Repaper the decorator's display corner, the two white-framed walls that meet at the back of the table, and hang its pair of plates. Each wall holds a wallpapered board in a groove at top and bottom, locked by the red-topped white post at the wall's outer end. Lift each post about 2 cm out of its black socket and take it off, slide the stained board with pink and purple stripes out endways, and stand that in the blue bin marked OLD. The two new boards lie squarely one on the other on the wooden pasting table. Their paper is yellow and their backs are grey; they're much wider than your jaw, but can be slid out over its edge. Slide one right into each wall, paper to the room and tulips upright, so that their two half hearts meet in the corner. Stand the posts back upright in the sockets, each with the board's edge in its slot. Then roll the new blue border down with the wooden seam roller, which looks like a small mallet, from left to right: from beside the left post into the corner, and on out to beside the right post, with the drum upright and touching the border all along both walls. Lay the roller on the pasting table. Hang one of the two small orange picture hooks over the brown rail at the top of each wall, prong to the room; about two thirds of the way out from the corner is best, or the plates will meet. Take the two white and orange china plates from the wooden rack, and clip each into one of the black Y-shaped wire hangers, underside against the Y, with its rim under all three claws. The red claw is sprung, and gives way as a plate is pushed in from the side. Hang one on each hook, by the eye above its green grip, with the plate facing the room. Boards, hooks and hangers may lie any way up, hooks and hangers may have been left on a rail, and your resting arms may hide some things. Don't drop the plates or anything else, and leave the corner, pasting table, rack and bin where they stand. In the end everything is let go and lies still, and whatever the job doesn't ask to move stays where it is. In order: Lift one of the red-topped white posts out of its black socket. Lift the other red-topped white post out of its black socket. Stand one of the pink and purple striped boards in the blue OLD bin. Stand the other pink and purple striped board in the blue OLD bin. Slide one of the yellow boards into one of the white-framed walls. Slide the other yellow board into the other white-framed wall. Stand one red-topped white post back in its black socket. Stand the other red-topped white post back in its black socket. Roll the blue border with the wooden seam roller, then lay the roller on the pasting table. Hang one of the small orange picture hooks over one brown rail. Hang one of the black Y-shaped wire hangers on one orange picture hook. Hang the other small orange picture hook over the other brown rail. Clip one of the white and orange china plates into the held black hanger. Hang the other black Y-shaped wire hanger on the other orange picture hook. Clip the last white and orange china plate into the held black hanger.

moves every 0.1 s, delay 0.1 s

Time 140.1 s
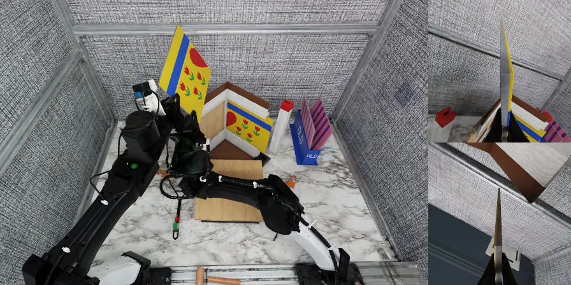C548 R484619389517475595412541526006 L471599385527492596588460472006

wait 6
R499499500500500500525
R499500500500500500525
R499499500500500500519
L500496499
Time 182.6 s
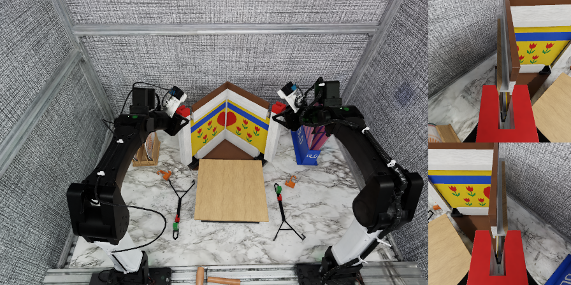C548 R552641406437550559568499573032 L473642404556556561573501432032

R496509506501501502490 L504505506502499498490
R496513505 L504507506
R494512505500500503490 L504509505502500498490
R491509506502499503490 L506509505502500498490
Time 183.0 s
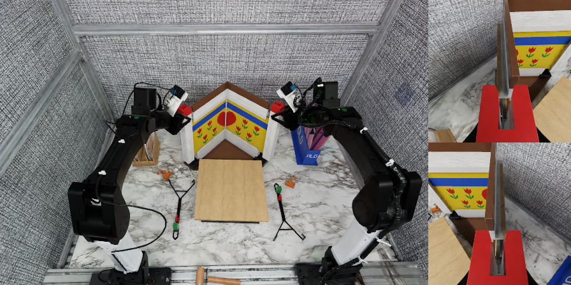C548 R551641407437549561569499572032 L474641405557554562573501432032

R493509504501499503490 L505509504
R494510503 L504509503
R495512501 L504510501500501499490
R497509501 L502507500
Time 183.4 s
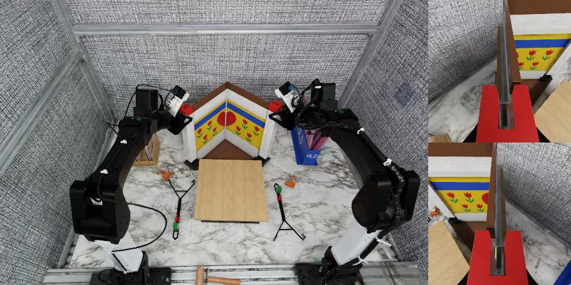C548 R550641408436546562569498572032 L476642407558552563573501432032

R498506501 L502504500500500500490
R499503501499499501490 L501501501
R499505500 L501504500
R499507499 L501507499
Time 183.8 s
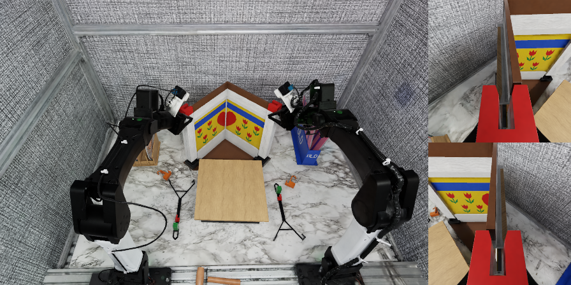C548 R549642409436546562569498572032 L476642407558551563573501432032

R498510498 L502509498
R499511498 L502510498
R499512497 L501511497500501500490
R499510496 L500510496
